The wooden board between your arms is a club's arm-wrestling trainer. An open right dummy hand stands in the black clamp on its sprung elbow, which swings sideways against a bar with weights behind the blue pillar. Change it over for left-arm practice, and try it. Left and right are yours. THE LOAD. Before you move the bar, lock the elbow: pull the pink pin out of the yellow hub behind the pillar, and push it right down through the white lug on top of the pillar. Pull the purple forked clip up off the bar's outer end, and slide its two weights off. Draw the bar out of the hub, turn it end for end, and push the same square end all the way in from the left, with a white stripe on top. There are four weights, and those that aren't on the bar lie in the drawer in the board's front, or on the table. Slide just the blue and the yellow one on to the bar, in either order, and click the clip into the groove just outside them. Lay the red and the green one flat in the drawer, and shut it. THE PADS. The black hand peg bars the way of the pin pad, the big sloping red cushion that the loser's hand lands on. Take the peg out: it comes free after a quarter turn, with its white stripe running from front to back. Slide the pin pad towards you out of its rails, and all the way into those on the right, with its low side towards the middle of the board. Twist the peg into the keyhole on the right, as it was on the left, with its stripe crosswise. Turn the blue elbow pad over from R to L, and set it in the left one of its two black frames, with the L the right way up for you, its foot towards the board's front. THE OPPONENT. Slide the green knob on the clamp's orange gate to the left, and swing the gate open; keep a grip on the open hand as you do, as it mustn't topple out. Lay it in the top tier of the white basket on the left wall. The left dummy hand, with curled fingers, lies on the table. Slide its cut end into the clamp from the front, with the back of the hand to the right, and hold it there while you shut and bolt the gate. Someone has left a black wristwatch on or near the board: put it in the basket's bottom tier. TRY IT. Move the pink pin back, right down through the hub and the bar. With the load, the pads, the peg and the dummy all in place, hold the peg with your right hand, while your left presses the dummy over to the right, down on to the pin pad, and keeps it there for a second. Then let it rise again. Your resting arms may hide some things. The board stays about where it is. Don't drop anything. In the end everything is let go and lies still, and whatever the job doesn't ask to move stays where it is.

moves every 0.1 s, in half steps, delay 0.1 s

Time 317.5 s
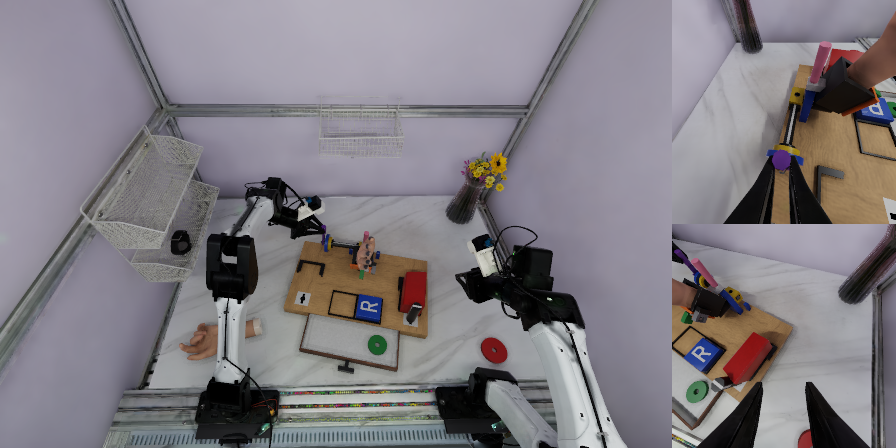C550 R588666349476570567594501533041 L494684398586551503504500400015

L502488499
L502490499
L502490499
L502490499
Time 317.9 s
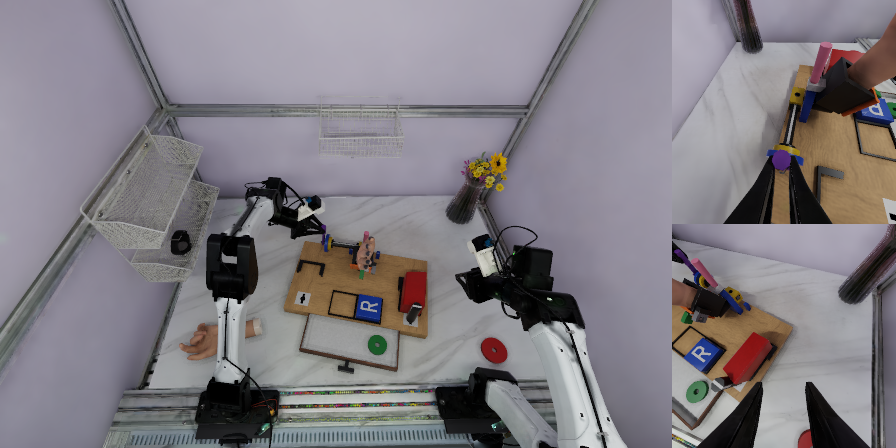C550 R588666349476570567594501533041 L494684398586551503504499400015

L502490499
L502490499
L502492499
L500492500
L500492500
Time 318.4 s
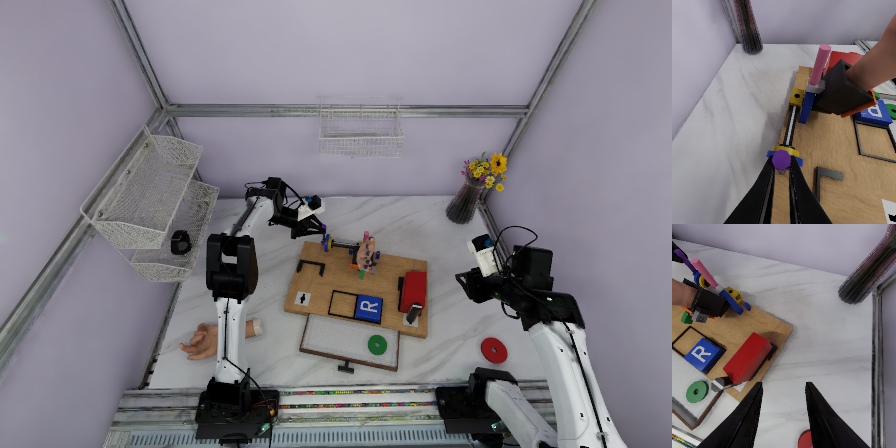C550 R588666349476570567594501533041 L494684398587550503504499400015

L500494500
L500494500
L498494501
L500494500
L498494501
L500494500
L500494500
L500496500
L498496501
L500494500
L500496500
L498496501
L497494500
L497494500
L497498500
L497502500
L497504500
L497508500
L497510497
L497514497
L497514497
L497510497
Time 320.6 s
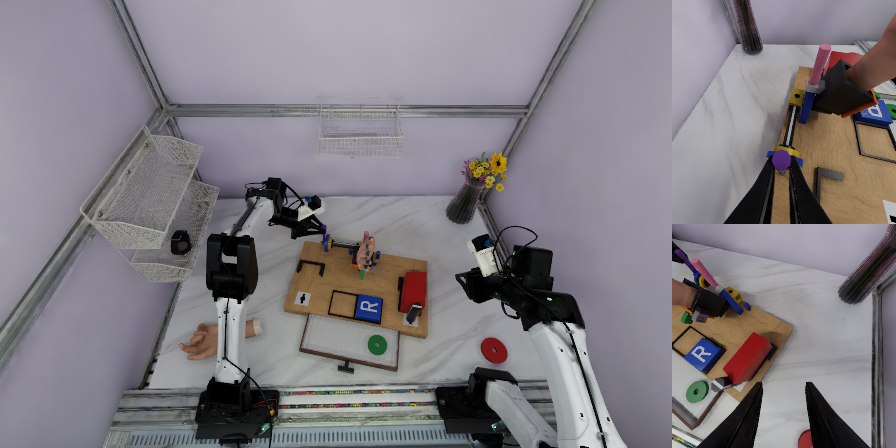C550 R588666349476570567594501533041 L494684398587550503504499400015

L497510497
L497510497
L497510497
L497510497
L497510497
L497510497
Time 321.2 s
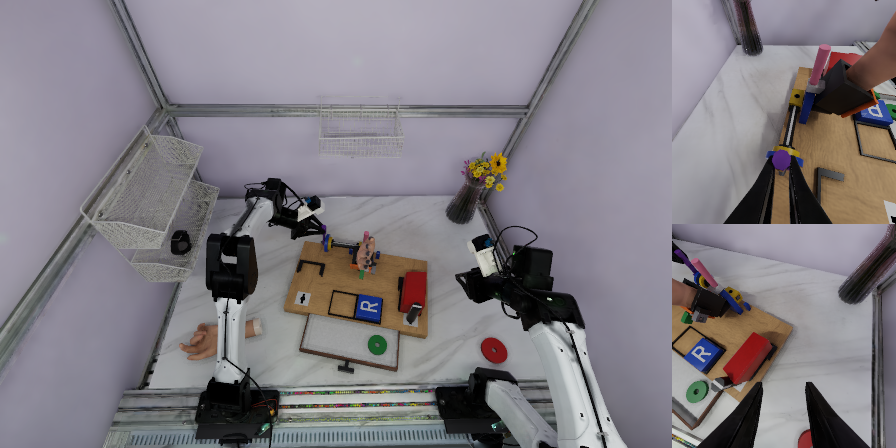C550 R588666349476570567594501533041 L494684398587549503504499400015

L497510497
L499510498
L499508498
L499508498
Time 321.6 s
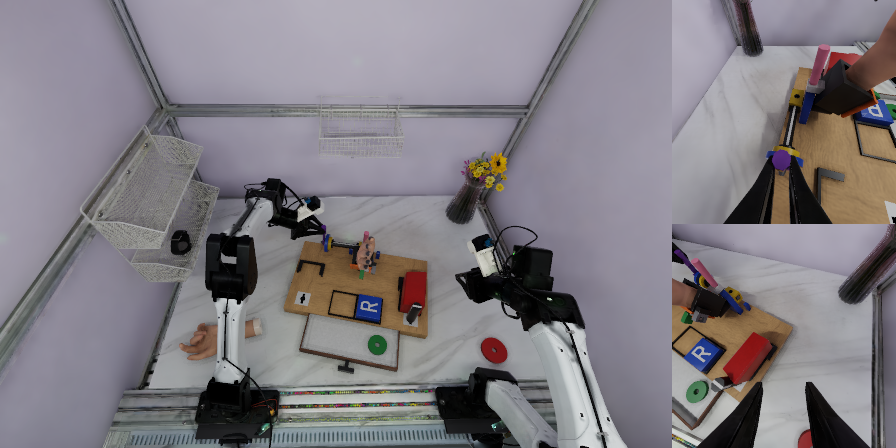C550 R588666349476570567594501533041 L494684398587549503504500400015

L499508498
L499508498
L500508500
L500508500
L500508500
L500506500
L498508501
L498506501
L498506501
L498506501
L498510501
L500514500
L498518501
L498522501
L498524501
L500528500
L497528500497498505490
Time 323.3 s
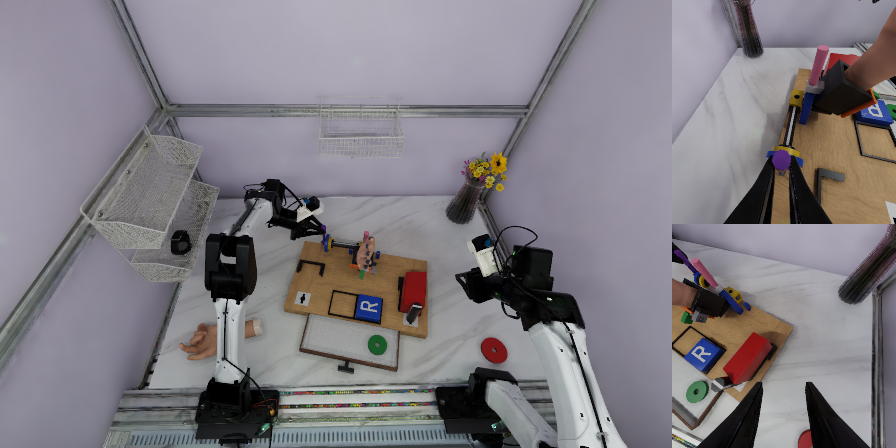C550 R588666349476570567594501533041 L494684398588547503504500400015

L497528500495498507490
L498528501495498507490
L498526501495498507490
L498528501495498507490
L498528501495498507490
L498526501495498507490
L498526501495498507490
L498526501495498507490
L498526501495498507490
L498526501495498507490
L497526500495498507490
L497526500495498507490
L497518500495498507490
L497510500495498507490
L496502501495498507490
L497494503498498507490
L497488503498498507490
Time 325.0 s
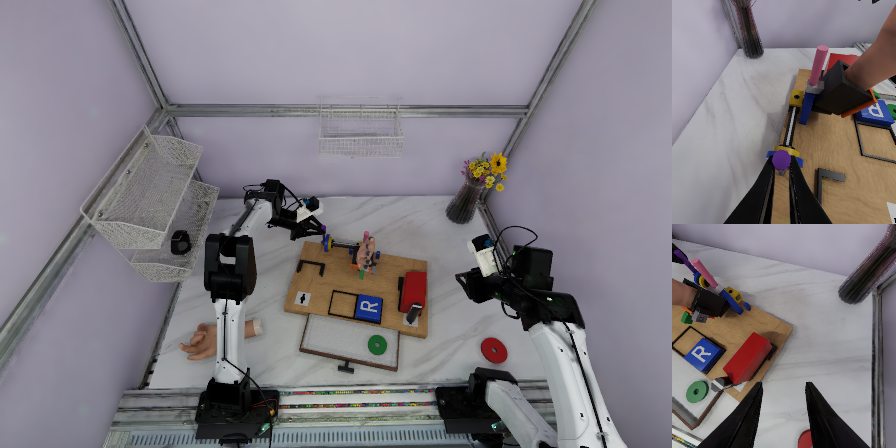C550 R588666349476570567594501533041 L494684398588547504504501400015

L494480502
L494474502
L496468501
L496468501
